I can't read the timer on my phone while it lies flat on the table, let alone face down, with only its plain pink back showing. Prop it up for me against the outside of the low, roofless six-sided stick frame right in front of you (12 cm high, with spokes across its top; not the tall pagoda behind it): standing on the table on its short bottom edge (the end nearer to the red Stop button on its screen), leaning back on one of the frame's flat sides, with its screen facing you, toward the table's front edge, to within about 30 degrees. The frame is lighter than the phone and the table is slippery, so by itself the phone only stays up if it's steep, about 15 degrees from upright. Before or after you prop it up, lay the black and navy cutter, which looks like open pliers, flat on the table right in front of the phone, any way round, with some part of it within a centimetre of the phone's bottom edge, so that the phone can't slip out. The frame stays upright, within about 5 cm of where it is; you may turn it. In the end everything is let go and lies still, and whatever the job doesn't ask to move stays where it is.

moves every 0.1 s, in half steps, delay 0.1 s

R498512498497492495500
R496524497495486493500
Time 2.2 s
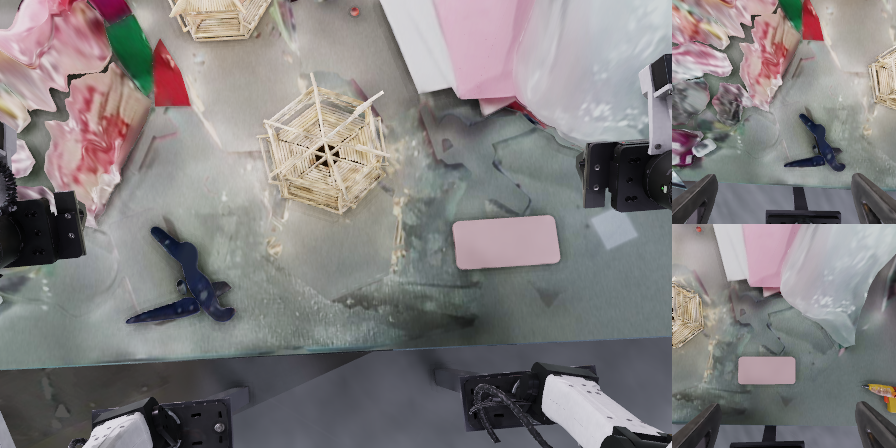C579 R584659301498587549600498508094 L421663286494590544600502509094

R491552493488466484500
R485570490485450477500
R480582487484434471500
R478582486487426470500
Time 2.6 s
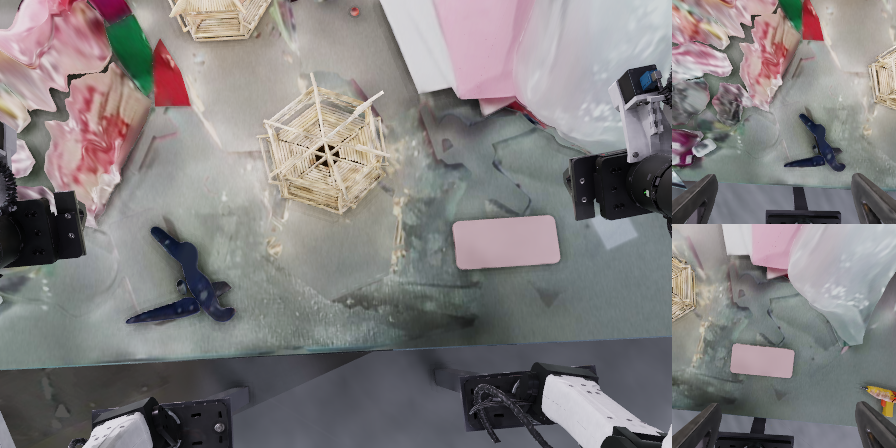C579 R583670300496592539597495523094 L421663286494590544600502509094

R480580487489420470500
R484580487489418470500
R484580487488416472500
R483584489488416474500
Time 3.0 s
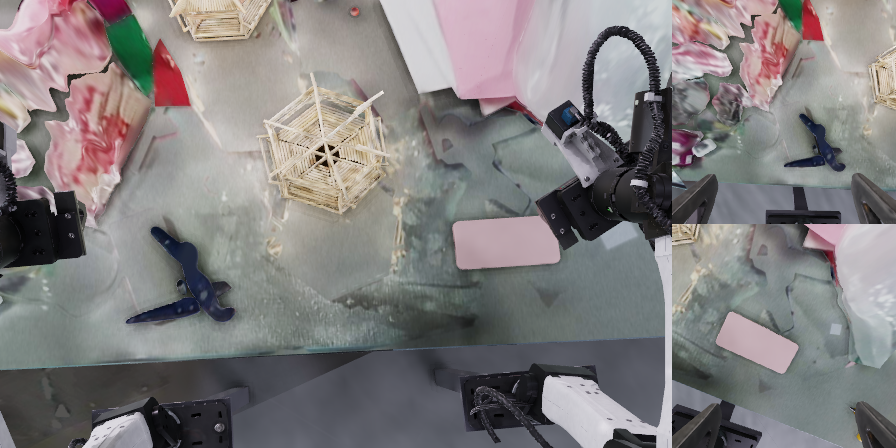C579 R580686297494596527581489558094 L421663286494590544600502509094

R483588489486414475500
R483592489481414477500
R483596489479414480500
R483598489478414482500
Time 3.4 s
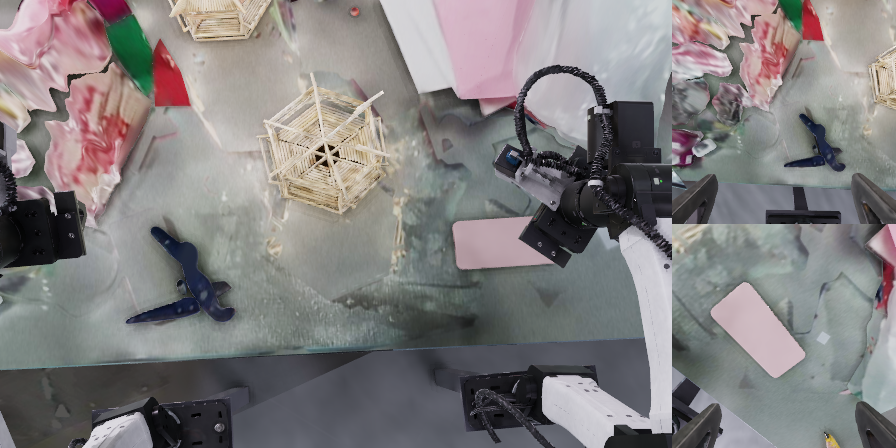C579 R576700295495599516550489586094 L421663286494590544600502509094

R484594487480416485500
R484590487480416487500
R488570488483432489500
R494552489487446492500
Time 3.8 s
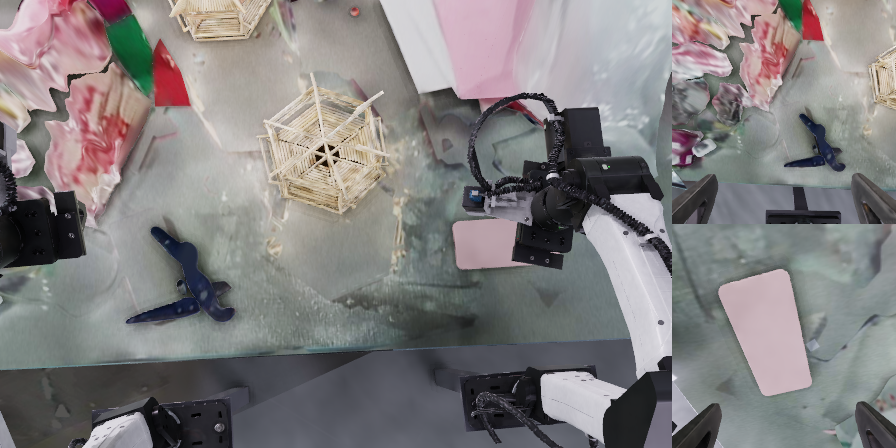C579 R573715294498600504512496599094 L421663286494590544600502509094

R498528489491466494500
R500514488492478497500
R500508486492488497500
R501506482492492497500
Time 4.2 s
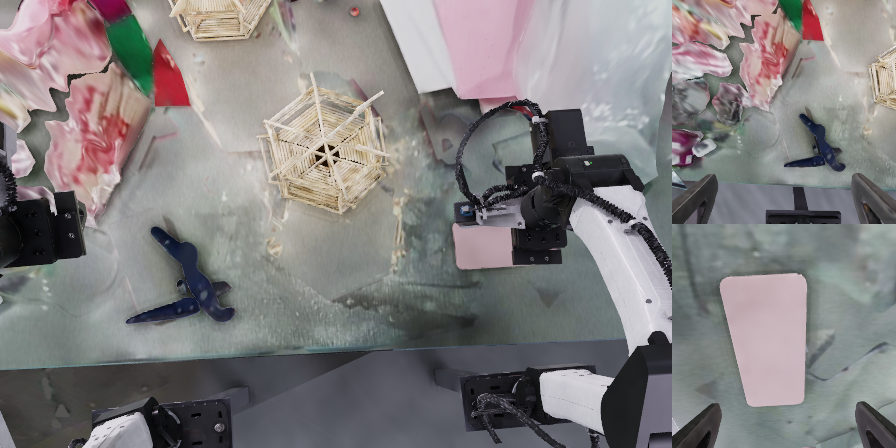C579 R573719295499600503496497600094 L421663286494590544600502509094

R501506480490494496500
R501506478490494496500
R501506480490496498500
R503504480490498498500
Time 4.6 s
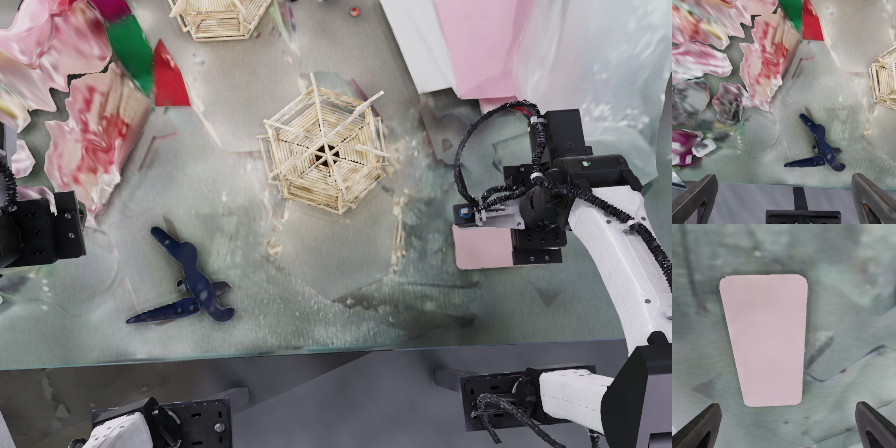C579 R572720295499600503494497600094 L421663286494590544600502509094

R503504482492500499500
R502502486494500499500
R502500490
R501498496
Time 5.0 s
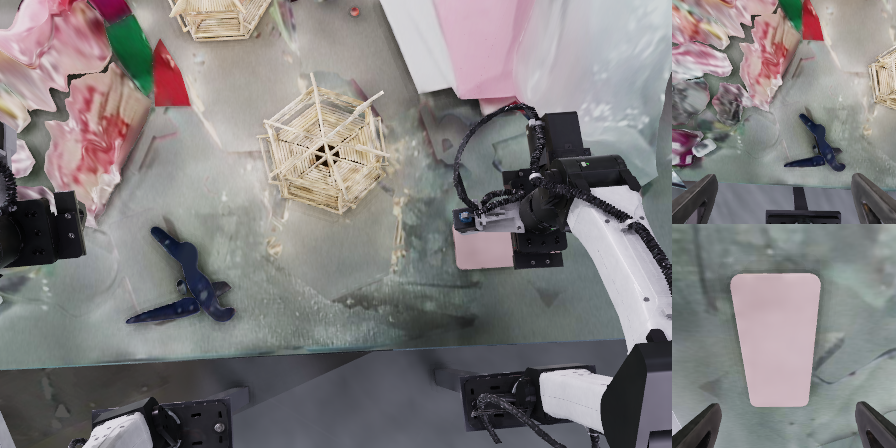C579 R573720293500600500493500600094 L421663286494590544600502509094

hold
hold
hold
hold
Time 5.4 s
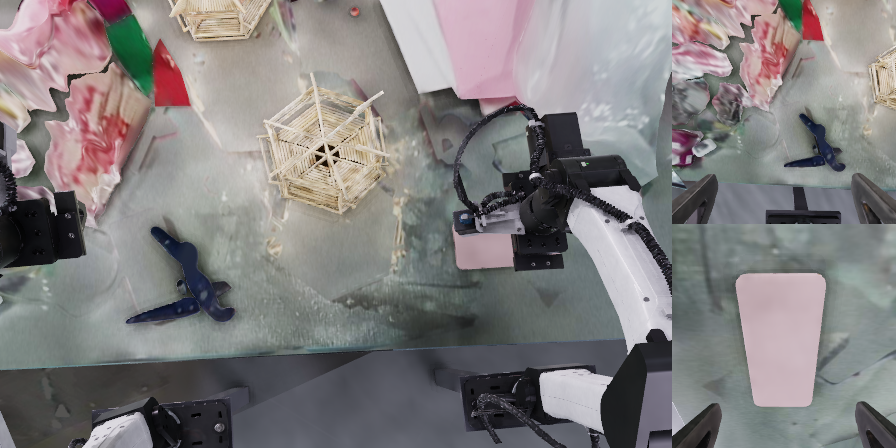C579 R573720292500600499493501600094 L421663286494590544600502509094

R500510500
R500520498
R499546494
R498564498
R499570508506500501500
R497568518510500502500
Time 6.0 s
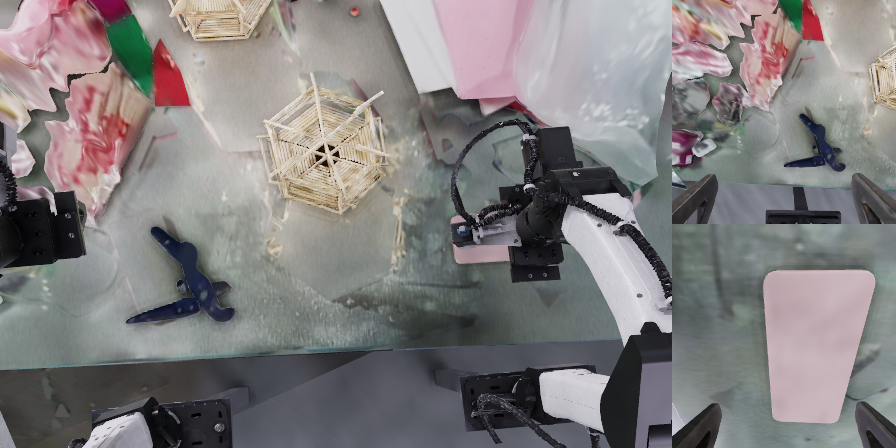C579 R573727288500600494493506600094 L421663286494590544600502509094

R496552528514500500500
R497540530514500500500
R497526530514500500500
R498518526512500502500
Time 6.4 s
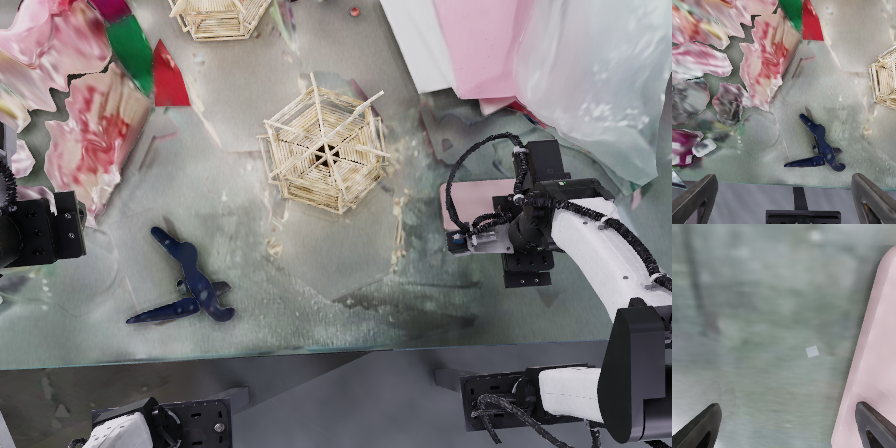C579 R573735288500600495493505600094 L421663286494590544600502509094

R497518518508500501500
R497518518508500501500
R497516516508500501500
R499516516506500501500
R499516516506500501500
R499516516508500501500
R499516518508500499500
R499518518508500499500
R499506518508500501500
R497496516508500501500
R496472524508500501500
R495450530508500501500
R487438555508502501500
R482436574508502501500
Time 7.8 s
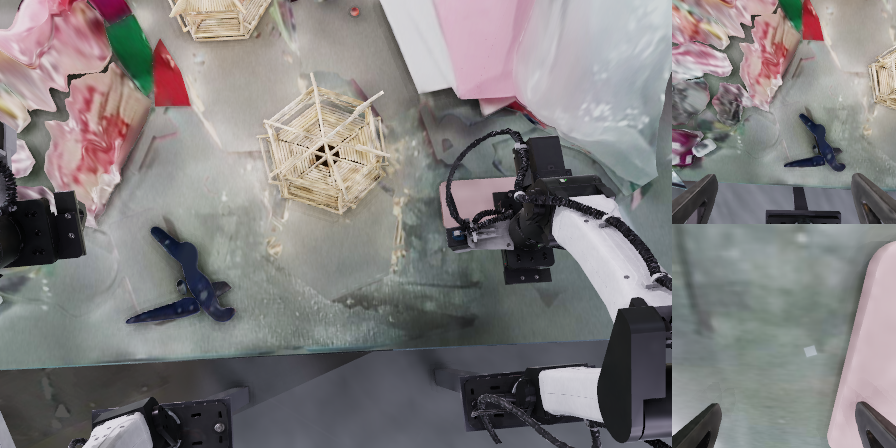C579 R573733290500600496493504600094 L421663286494590544600502509094

R476450585506502501500
R475468583
R479480566
R484482552
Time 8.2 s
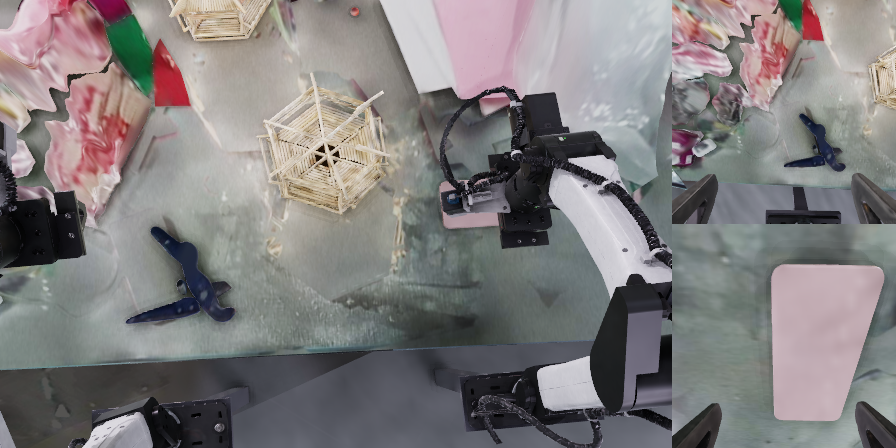C579 R570726303500600499491501600094 L421663286494590544600502509094

R491486529500506500500
R495488517500506500500
R496490512502506500500
R496492512502506500500
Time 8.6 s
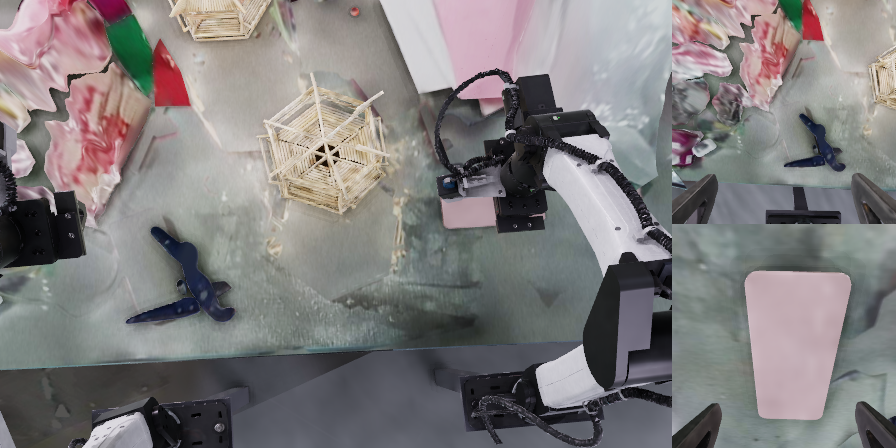C579 R569725306500600498491502600094 L421663286494590544600502509094

R496490515504506501500
R496490515504506501500
R496492514
R499496508
